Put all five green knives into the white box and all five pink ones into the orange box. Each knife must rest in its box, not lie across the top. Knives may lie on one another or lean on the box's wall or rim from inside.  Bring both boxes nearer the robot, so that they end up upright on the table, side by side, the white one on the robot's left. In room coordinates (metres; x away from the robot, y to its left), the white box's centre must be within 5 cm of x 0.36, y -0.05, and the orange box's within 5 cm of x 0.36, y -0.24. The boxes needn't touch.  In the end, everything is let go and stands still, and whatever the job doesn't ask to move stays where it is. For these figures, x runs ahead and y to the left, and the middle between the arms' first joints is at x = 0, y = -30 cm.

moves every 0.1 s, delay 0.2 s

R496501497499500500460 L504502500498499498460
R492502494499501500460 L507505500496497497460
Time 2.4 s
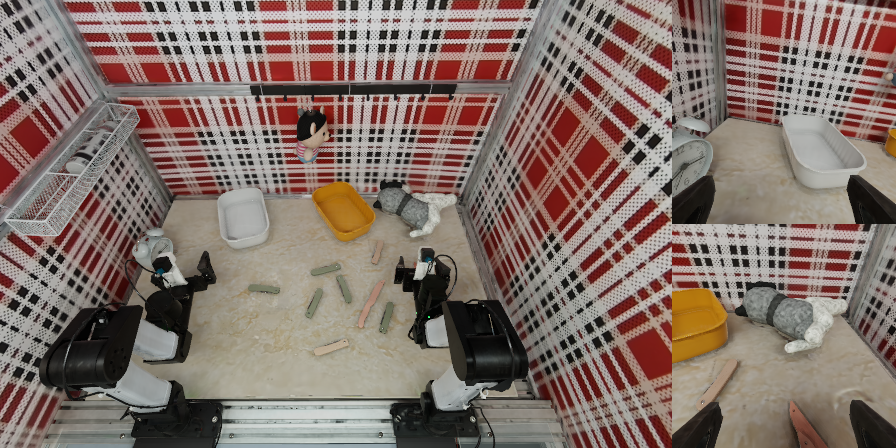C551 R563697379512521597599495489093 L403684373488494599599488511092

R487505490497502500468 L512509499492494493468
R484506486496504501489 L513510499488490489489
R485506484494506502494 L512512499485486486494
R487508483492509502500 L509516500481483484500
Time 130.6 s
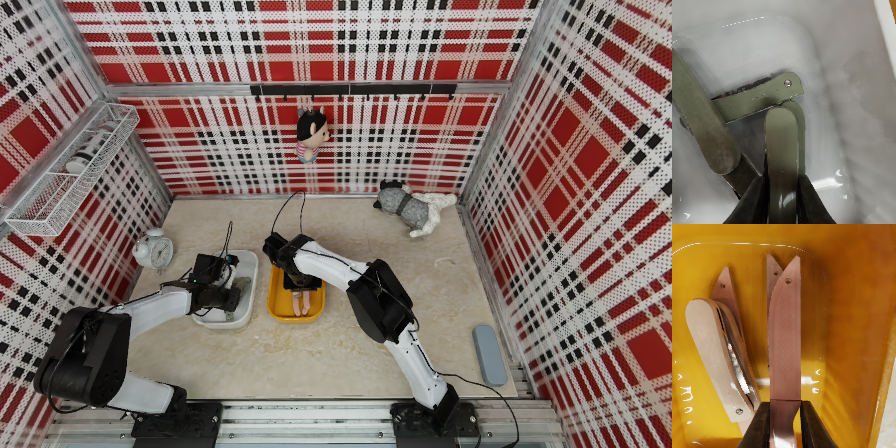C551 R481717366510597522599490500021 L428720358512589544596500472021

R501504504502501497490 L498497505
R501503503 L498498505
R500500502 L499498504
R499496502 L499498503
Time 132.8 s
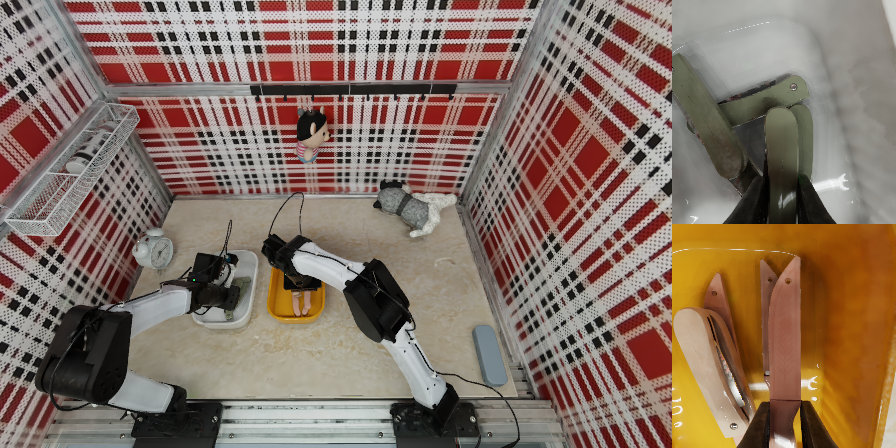C551 R481718367514596524599486499021 L427720360512589545596501473021

R500499500500500501517 L501498501501500499516
L501498501
hold
hold
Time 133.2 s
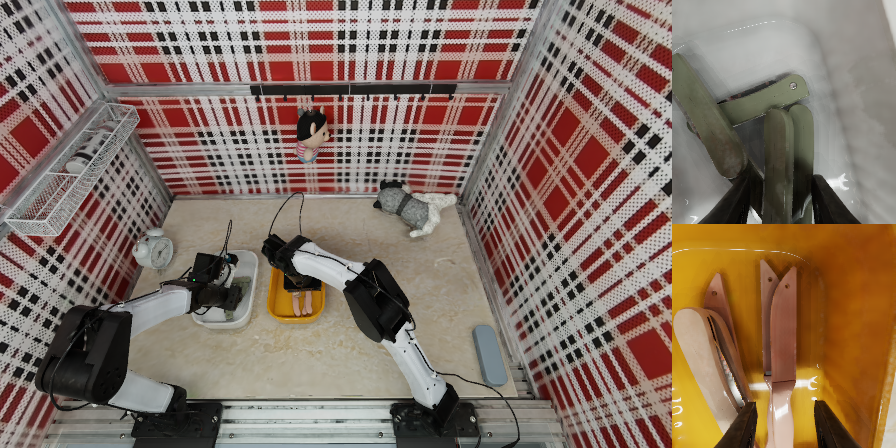C551 R481718367514596524599486499041 L427720360512589545596501473041

R500490500 L499489500
R500481500 L498481500
R503469497 L494470497502500499500
R505459495 L491465494
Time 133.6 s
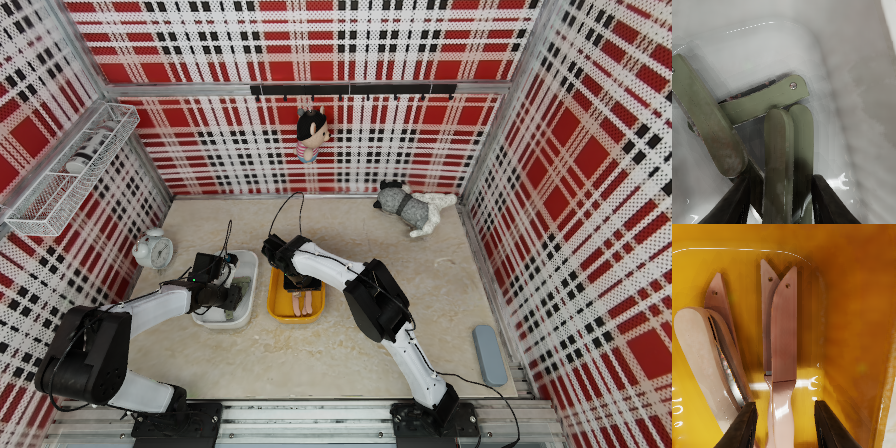C551 R481718367513596524599486499042 L427719360512588545596501473041

R512456489 L488467487501501499500
R516458484 L487470483
R521465478 L486473480499502499500
R524473473 L486474480500503499500
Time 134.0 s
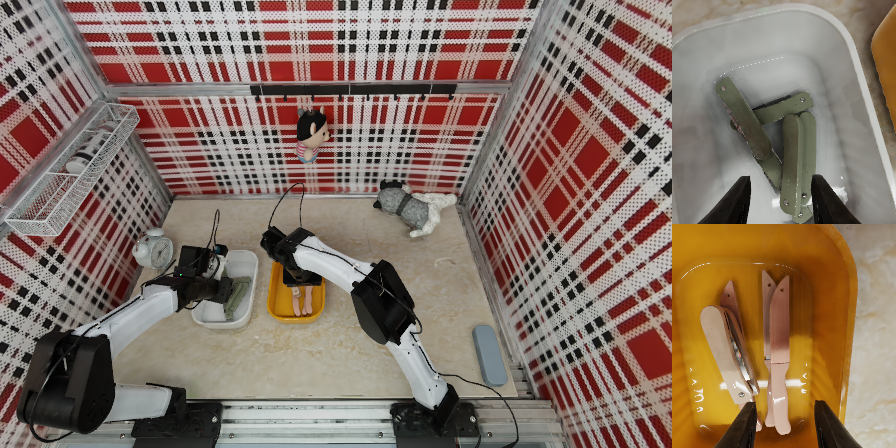C551 R482710367512596525599488499042 L424709361511585551597502475041

R528483469498500497500 L486474480501503499500
R528488468498500497500 L487473481501504499500
R528491469 L487473482501504499500
R526492473 L488476483500504498500
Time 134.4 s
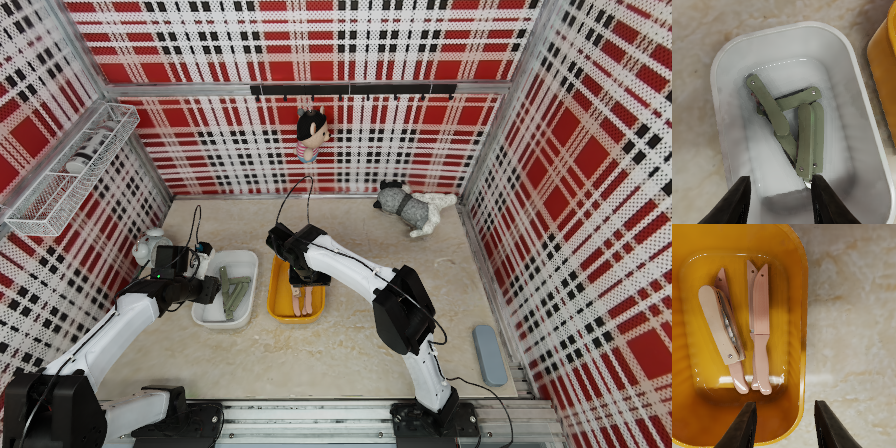C551 R487699361511596526599489499042 L417699356511583554597502477041

R519494481 L493484485499505498500
R515496485 L497488486498505498500
R513499486 L499490488498505499500
R514501486 L498489489499504499500
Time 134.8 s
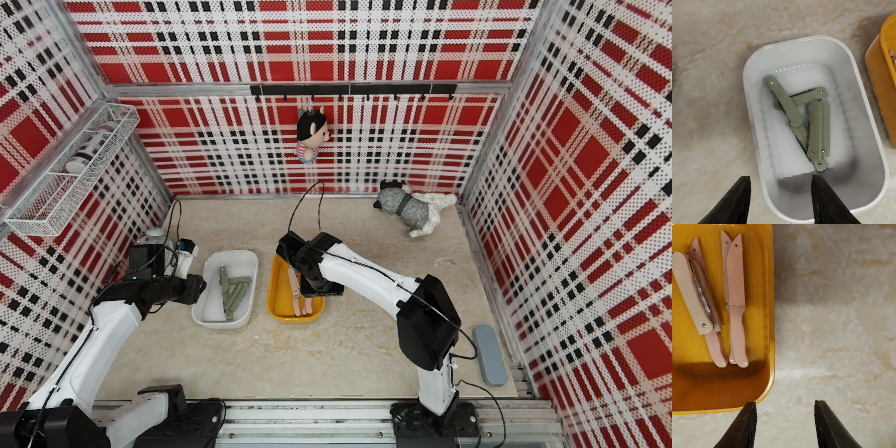C551 R495695351512596525599488499042 L411689353511581557597503478041

R511499488 L498488491500504499500
R508498491 L499491493500504499500
R507499492 L500492494499504498500
R508500493 L500493494499503498500
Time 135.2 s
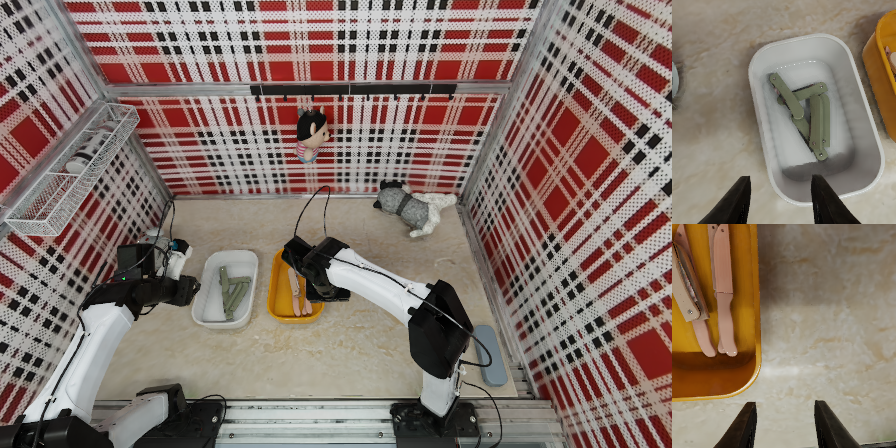C551 R499694347512596524599488499042 L409686350512581557597503476041

R508500493 L500493495499503498500
R508500493 L501493495500503499500
R506500495 L502494496500503499500
R503501497 L503496497500503499500
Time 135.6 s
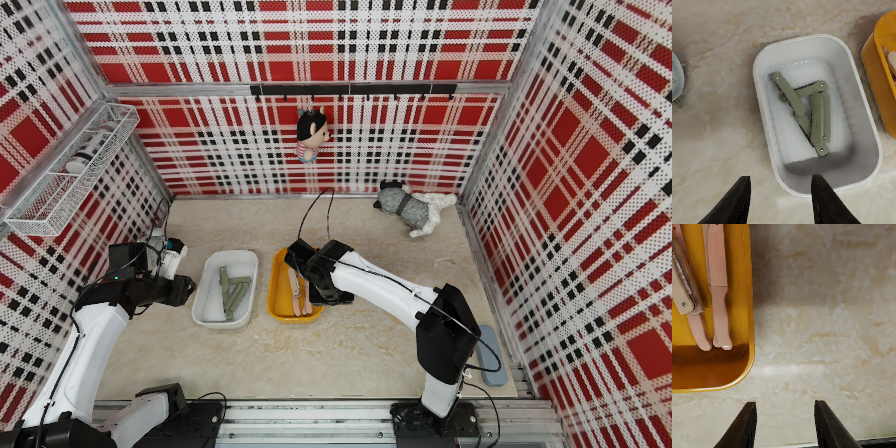C551 R501693345512596524599488499042 L407684349512582556597502476041

R502502499 L504497498500503499500
R502503499 L504499498500503498500
R502503499 L504498499
R502502499 L503498499
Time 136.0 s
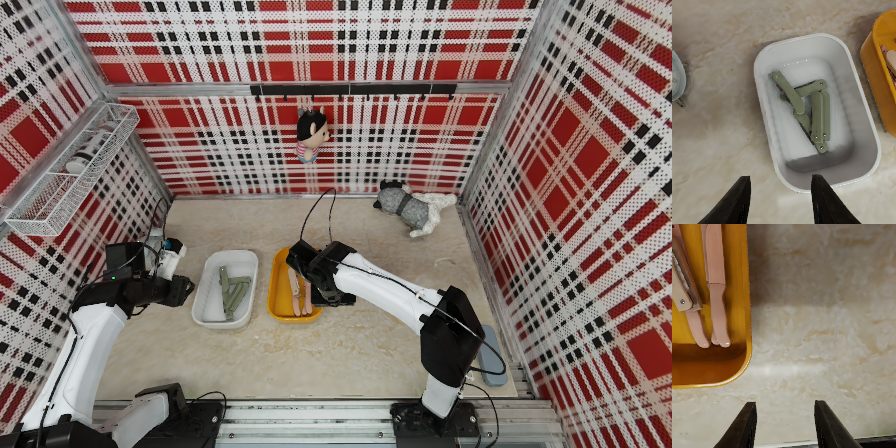C551 R502693344512596524599488499042 L407683348512582556597502475041

L503498500
L502499500
hold
hold
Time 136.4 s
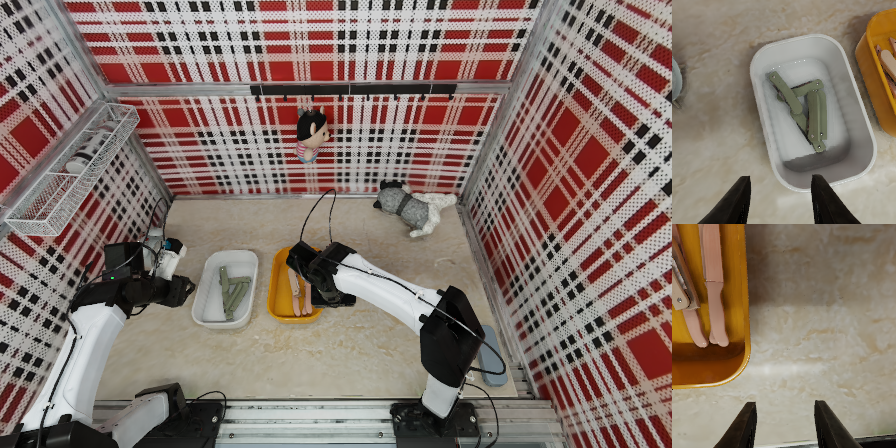C551 R502694344512596524599488499042 L408682348515581556596501473041

hold
hold
hold
hold
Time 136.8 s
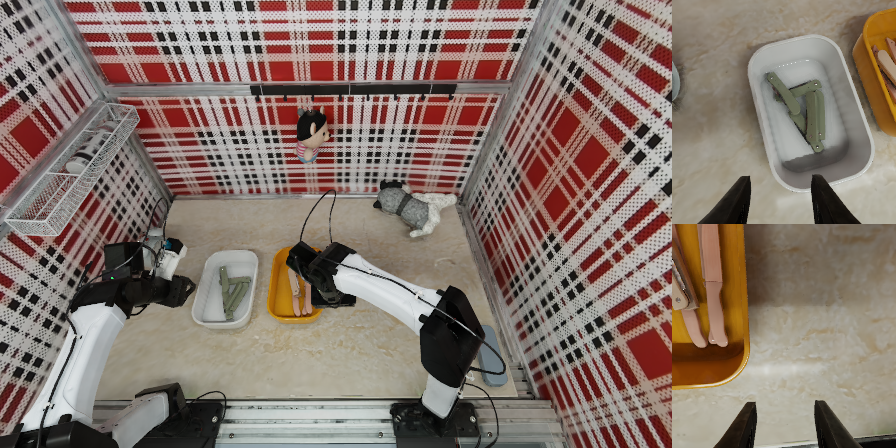C551 R502694344513596524599487499042 L408682348516581556596501473041

hold
hold
hold
hold
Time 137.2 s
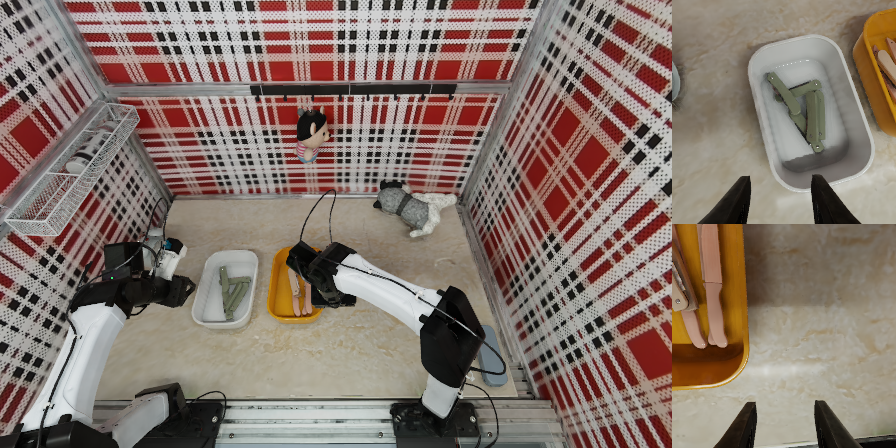C551 R503693344513596525599487499042 L408682348515581556596501473041

hold
hold
hold
hold
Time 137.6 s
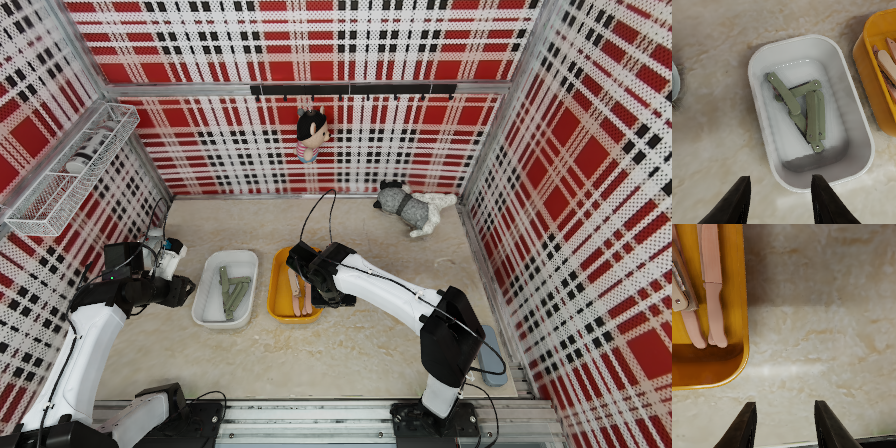C551 R503693344513596525599487499042 L408682348515581556596501473041

done
